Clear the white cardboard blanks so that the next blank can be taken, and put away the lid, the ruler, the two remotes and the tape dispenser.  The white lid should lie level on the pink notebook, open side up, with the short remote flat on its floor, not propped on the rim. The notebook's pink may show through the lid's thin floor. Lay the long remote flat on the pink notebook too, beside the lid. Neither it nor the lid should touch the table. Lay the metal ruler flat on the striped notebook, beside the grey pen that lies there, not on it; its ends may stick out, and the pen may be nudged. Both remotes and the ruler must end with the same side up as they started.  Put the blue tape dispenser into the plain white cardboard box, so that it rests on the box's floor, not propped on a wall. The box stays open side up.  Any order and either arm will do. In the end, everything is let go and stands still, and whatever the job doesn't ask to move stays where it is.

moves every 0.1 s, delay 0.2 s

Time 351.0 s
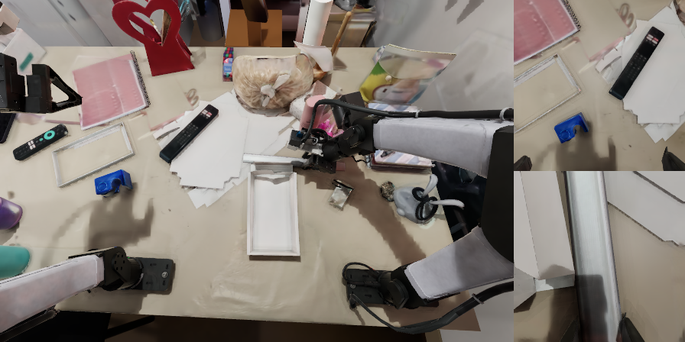C568 R527645314450586509521502598030 L409568311504588546600499494092

R496443524503501501490
R500433525508502504490
R507422515508505506490
R511409514511507507490
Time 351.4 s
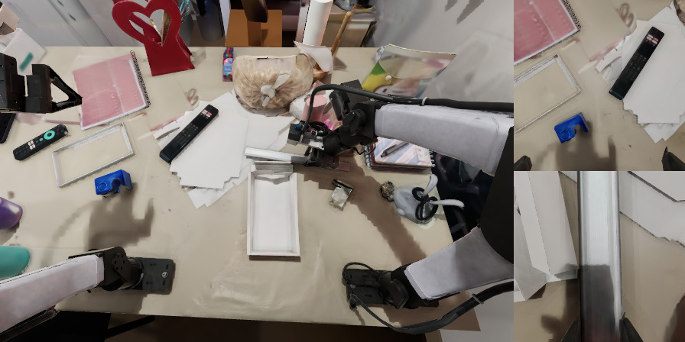C568 R528639314456590502522508597028 L409568311504588546600499494092

R516400514513512507490
R518399508513515507490
R521409499511522506490
R522418494511527506490
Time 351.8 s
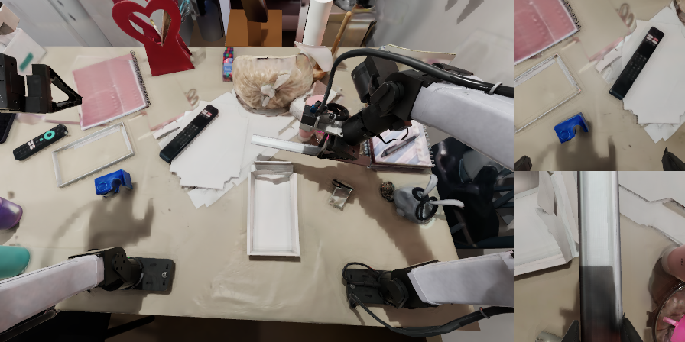C568 R534618311458591505530508595028 L409568311504588546600499494092

R523434493509531505490
R524445494509534505490
R526457497507535505490
R528467495505536505490
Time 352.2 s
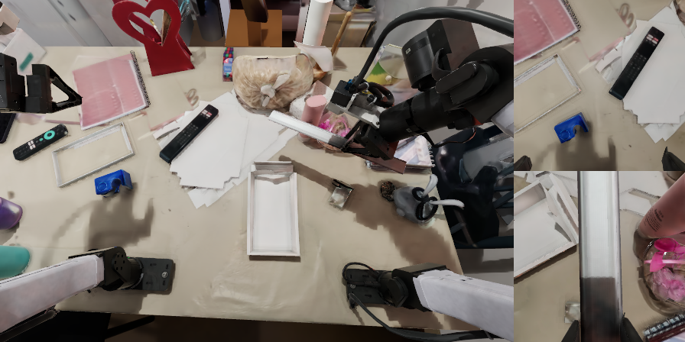C568 R541600306462590520553503585028 L409568311504588546600499494092

R530478495503536504490
R531483495503536504490
R532485497504536504490
R533486498505536503490
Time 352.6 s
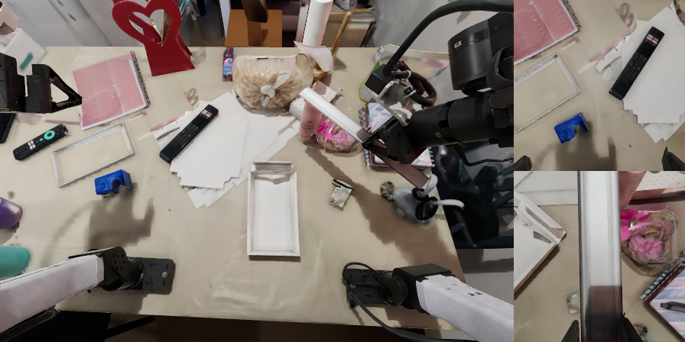C568 R550594303473590535579500561028 L409568311504588546600499494092

R533488501506535503490
R534489503507536503490
R535491503507536503490
R535492503507536502490
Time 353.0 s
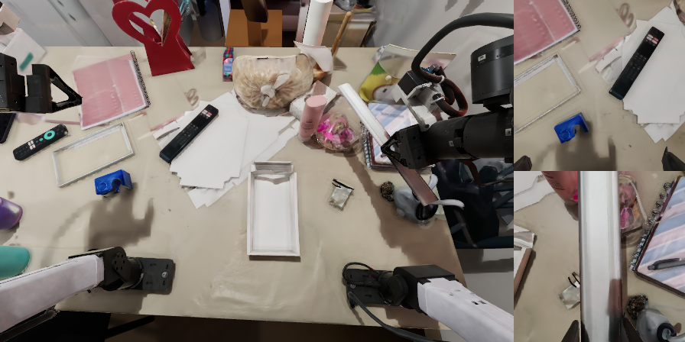C568 R561595301488591541596500529028 L409568311504588546600499494092

R536493504507536502490
R537495506507536502490
R538498507508536502490
R538500508508535501490
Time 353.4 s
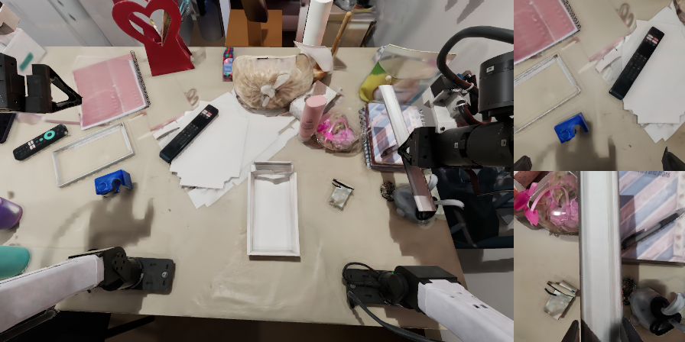C568 R572598300505591542600498494028 L408568311504588546600499494092

R537505516507535501490
R537509525506536501490
R535517539505536501490
R534521549505536501490
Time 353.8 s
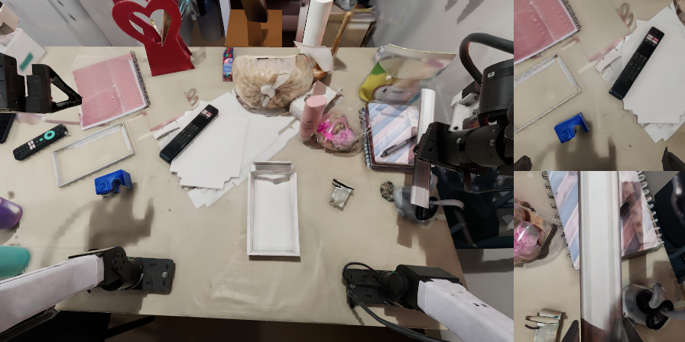C568 R583602303521589540591497459028 L408568311504588546600499494092

R530520560506533500490
R528513569509531499490
R523504568511525499490
R518500563511521499490
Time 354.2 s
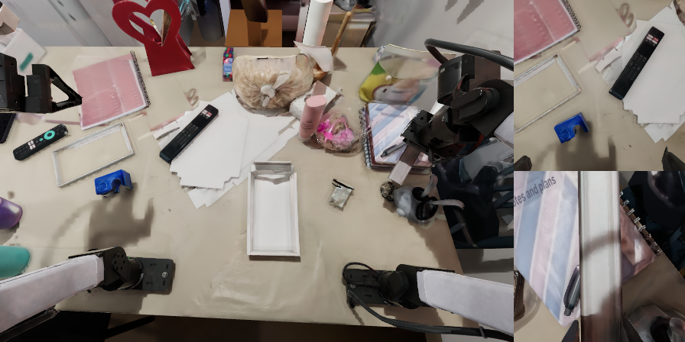C568 R591617315533591525573493432028 L408568311504588546600499494092

R514493552511516499490
R511489545511512499490
R509485531510508500490
R507482523509505500490
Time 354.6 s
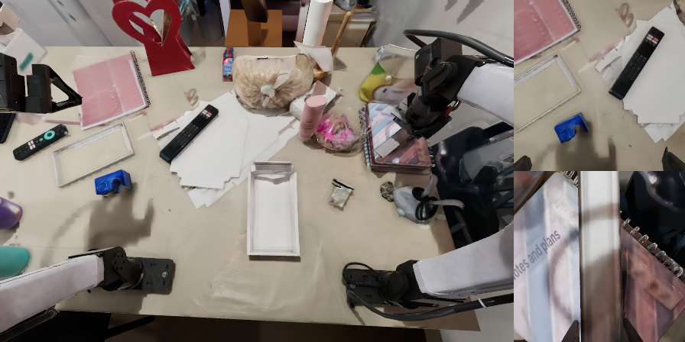C568 R596624330539590519558492419028 L408568311504588546600499494092

R506481518508503500490
R506481517508502500490
R505482516507501500490
R505482516507501500490
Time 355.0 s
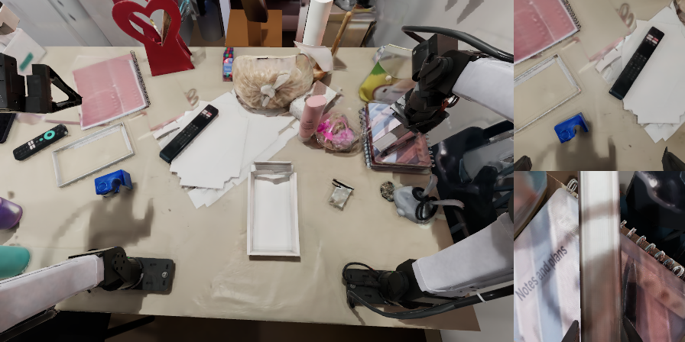C568 R597625333541589519554494416028 L408568311504588546600499494092

R504485513506500500490
R502491508504500500490
R502496504
R502496503
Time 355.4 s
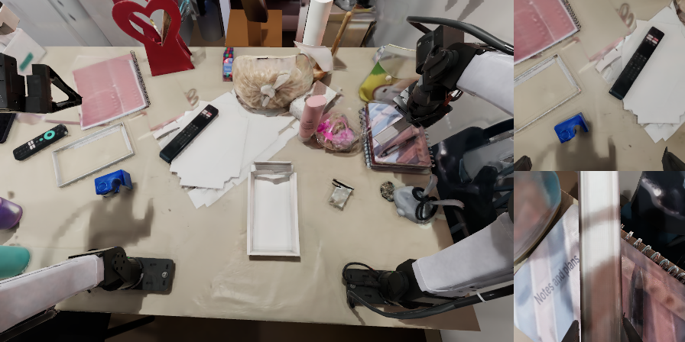C568 R597621336541588523554497416028 L408568311504588546600499494092

R501497502
R501497501
R500498501
R500498501
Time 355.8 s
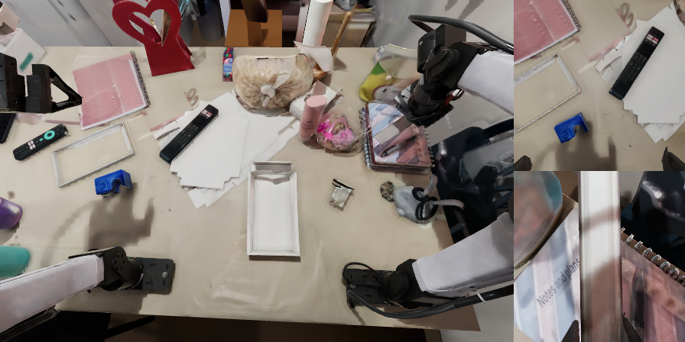C568 R598621337541588524553498415028 L408568311504588546600499494092

R499498500
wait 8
R499510501
R498519502
R497527500
R496534493494499501490
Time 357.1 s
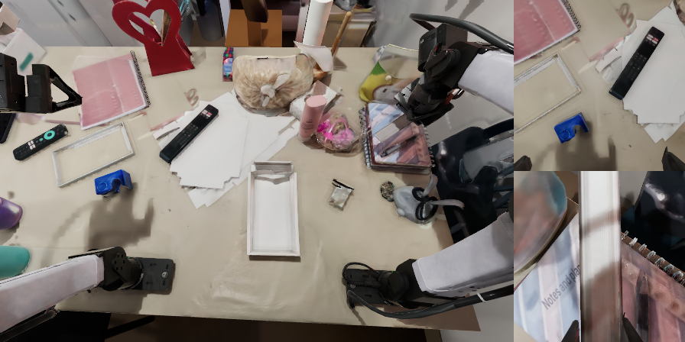C568 R598620339541587527553501415028 L408568311504588546600499494092

R497536492493499501490
R497533491493499501490
R497534490492499501490
R497533490492499500490
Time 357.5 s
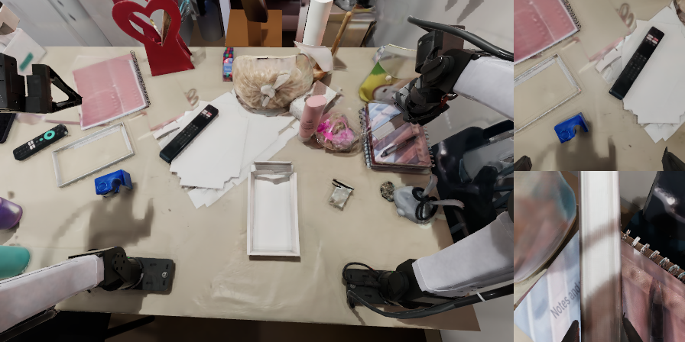C568 R598623341541586530553504416028 L408568311504588546600499494092

R497533491493499500490
R498534490492500500490
R498534490492500500490
R499533490492500500490
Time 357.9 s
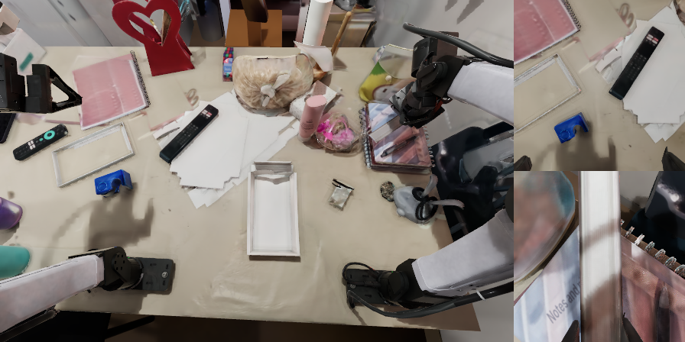C568 R598626341541586530554504416028 L408568311504588546600499494092

R499530489493500500490
R498526489493500500490
R498524489493500500490
R498524489493500500490
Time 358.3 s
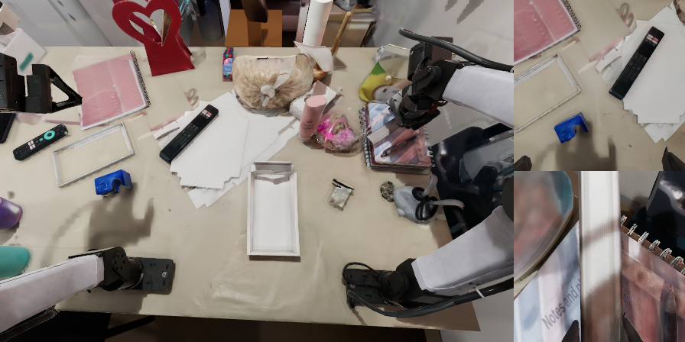C568 R598628341541586530554504416028 L408568311504588546600499494092

R499524489493500500490
R499524489493500500490
R499520490494500500490
R500510495496500500490
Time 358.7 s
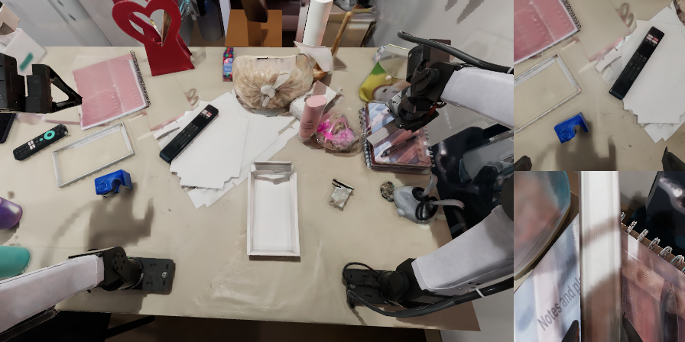C568 R598630340541587528554502416028 L408568311504588546600499494092

R500503498
hold
hold
hold
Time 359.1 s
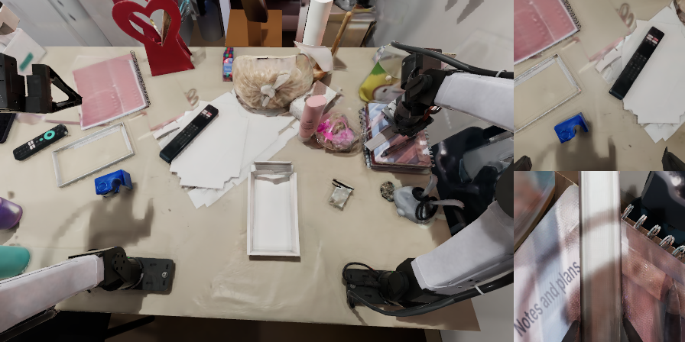C568 R598634339540588525554499416028 L408568311504588546600499494092

R500499500500500500517 L497509498500505500500
R500499500500500500517 L494518496500509500500
R500499500500500500511 L489534492498520501500
L487542488498529501500
R502478506 L486550486497538502494
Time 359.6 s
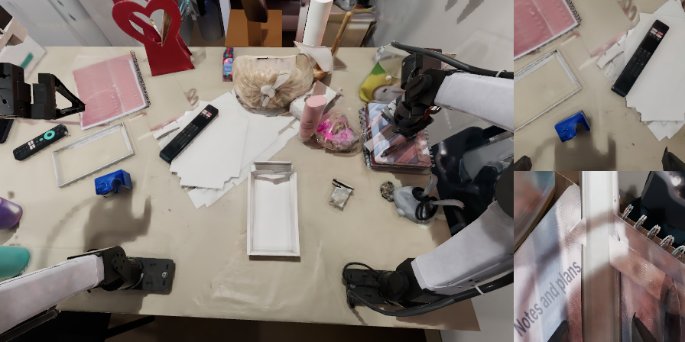C568 R598634339540588525554499416043 L406574310505590543600498492092

R503456512 L486555486496544503494
R496443512503500500500 L485557487496548505492
R489442507506500499500 L483562489496550505495
R475446489505500499527 L481564488496549506495
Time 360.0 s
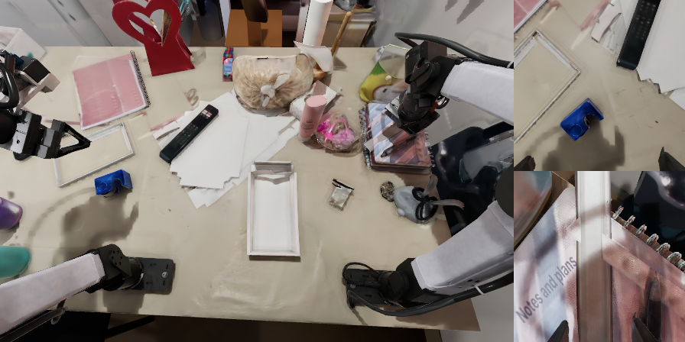C568 R598628338540589521554495416043 L399592304516594531593496464086

R463439484508501499527 L481564487497549507500
R461440485511502500522 L482557488498544507500
R464448486512503500510 L483551487498539507500
R474461488510504500505 L487538490499531506500
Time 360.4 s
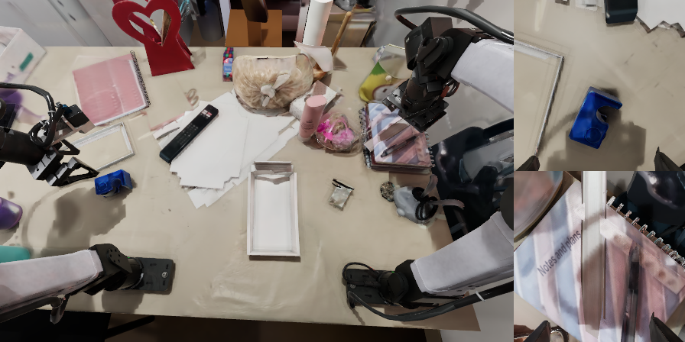C568 R589616333540590518556492417072 L392613300522596516569496428080

R480469490508504500500 L490528491499524505500
R489475496508503500500 L494516494500516503500
R495478501508503500500 L496508496500510501500
R498480503508502500500 L498504498500506500500
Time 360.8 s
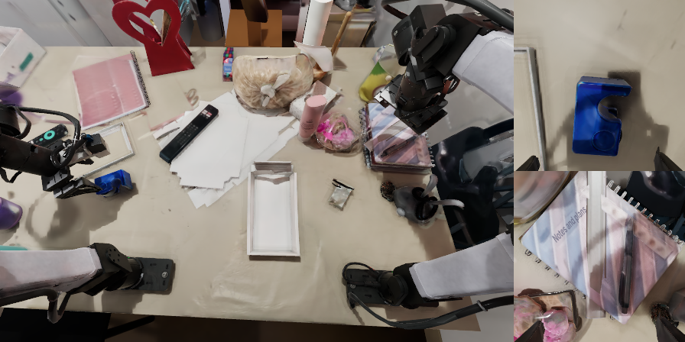C568 R580608328541589520555493417079 L388625297520598508547498412080

R498482503507501500500 L499504499500503500500
R498482503507501501500 L500503500
R498483502506501501500 L500503500
R498485502505501500500 L500503500
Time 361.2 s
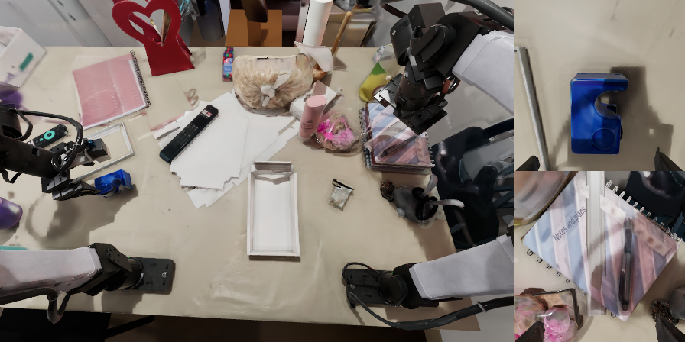C568 R580607327541589520554494416079 L387626297519598507542499409080

R498491502504500500500 L500502500
R499497501
hold
R501502499
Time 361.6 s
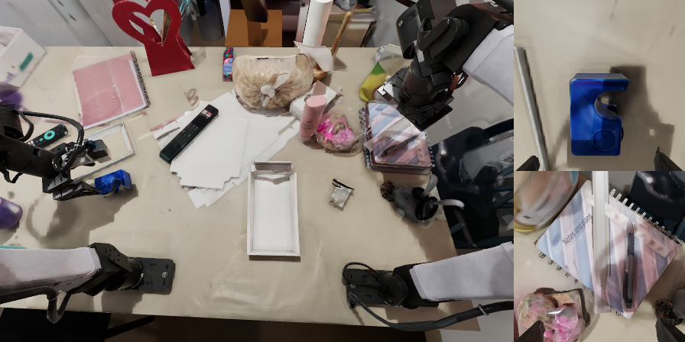C568 R579603328541588525553499415079 L387627297519598507541498409080

R501502499
R501502499
R501502499
R501502499
R501502499
R501502499
R501502499
R501502499 L500512499
R501502499 L499522499500501499500
L500526497
L501519497
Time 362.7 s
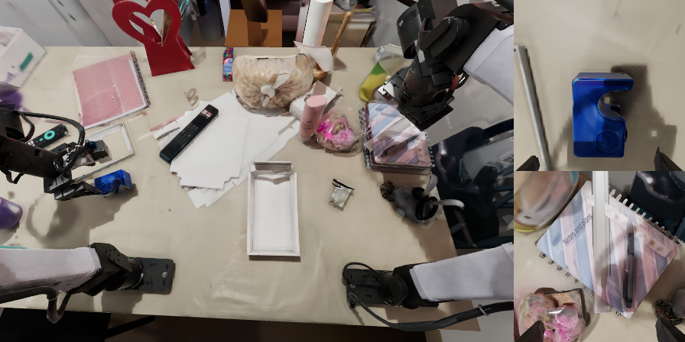C568 R579603328541588525553499415079 L387629297518598508541500409080

L501514499
L501512501
L501512501
L502510500
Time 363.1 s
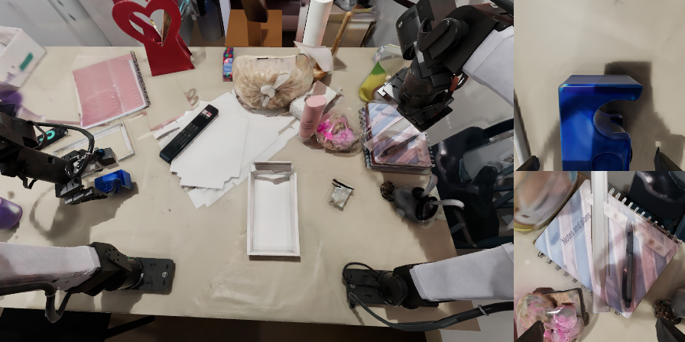C568 R579603328541588525553499415079 L386636297519598507541498409080

L502508500
L501508501
L501508501
L502508500
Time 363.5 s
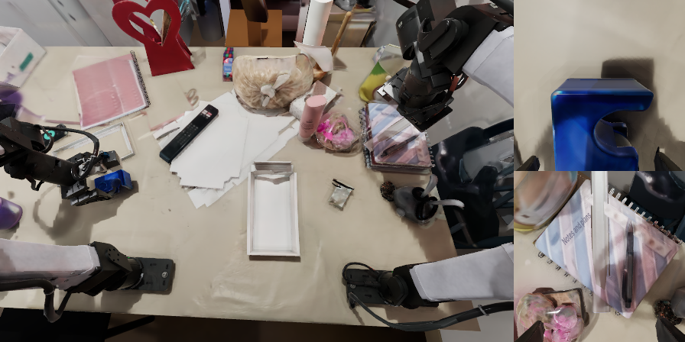C568 R579603328541588525553499415079 L386640297519598507541498409080

L502504500
L502502500
L501500501
hold
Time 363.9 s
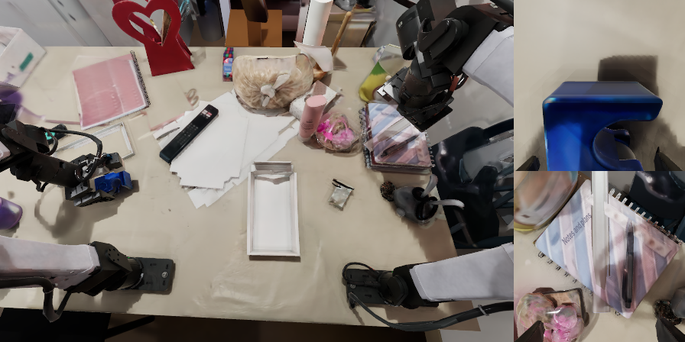C568 R579603328541588525554499416079 L386642296519598506540498409080

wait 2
L501500501501501500491
L501500501501501500491
L501500501500501500482
L500499500500500500482
L500499500500500500482
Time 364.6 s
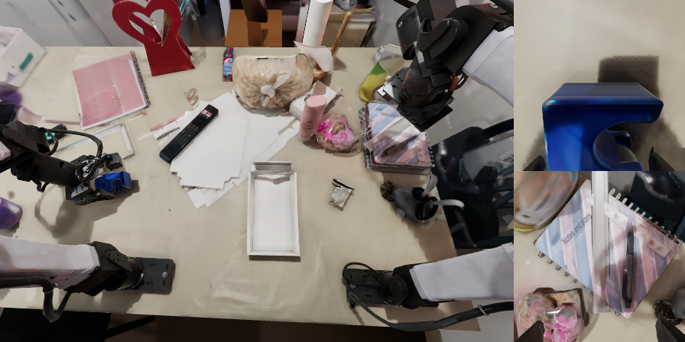C568 R579603328541588525554499416079 L387642297520598507540498408069

L500499501500500500482
L500499500500500500482
L500499501500500500482
L500499501500500500491
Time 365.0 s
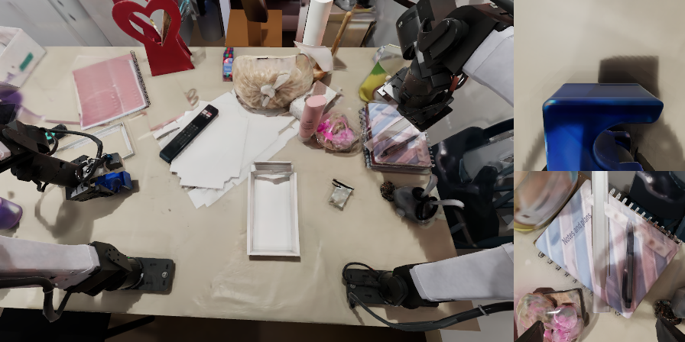C568 R579603328541588525554499416079 L387642297520598507540498408050

L500499501500500500491
L497480506500500500491
L493461512
L500453513503501502490
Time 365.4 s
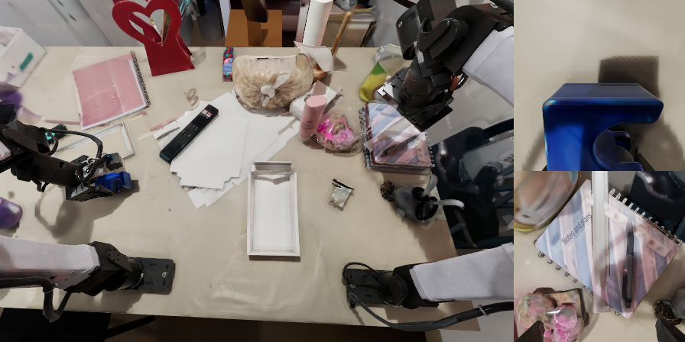C568 R579603328541588525554499416079 L387642296521598506540497408050

L507454513506501505490
L533461500505503504490
L547465497505503504490
L561472491504503503490
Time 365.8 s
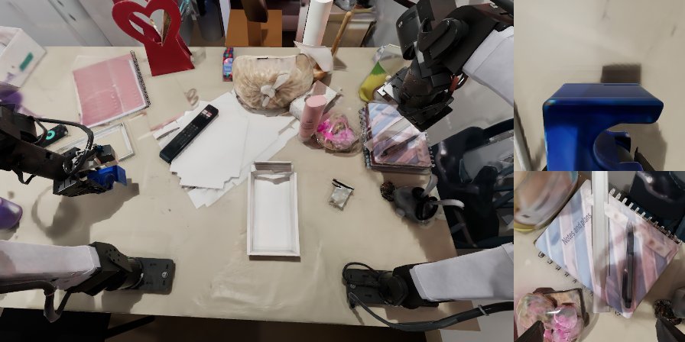C568 R579603328541588525554499416079 L390631296522597503537494407050

L570481483501502501490
L573486481500501500490
L572488481500499500490
L571489482499497500490
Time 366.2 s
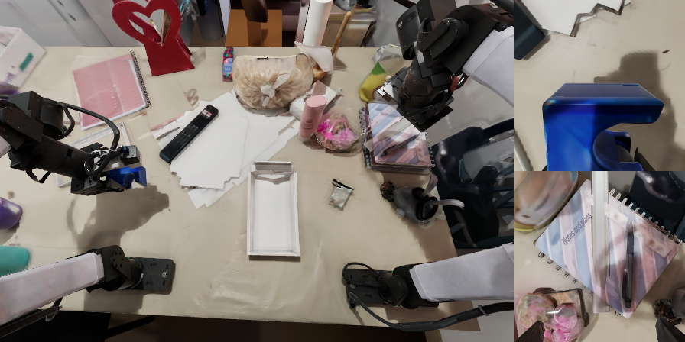C568 R579603328541588525554499416079 L411623294520598505524500403050

L570490483499496500490
L569491484499495501490
L568490487500494501490
L570490493502494500490
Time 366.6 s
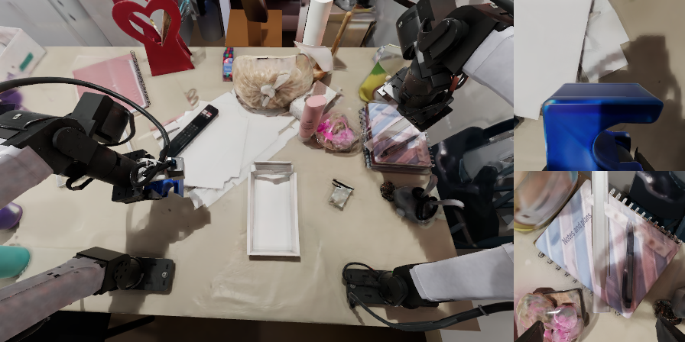C568 R579603328541588525554499416079 L434620288521598502514499401050

L572491498503494500490
L573495498503495500490
L574499497503496500490
L573503498503497499490
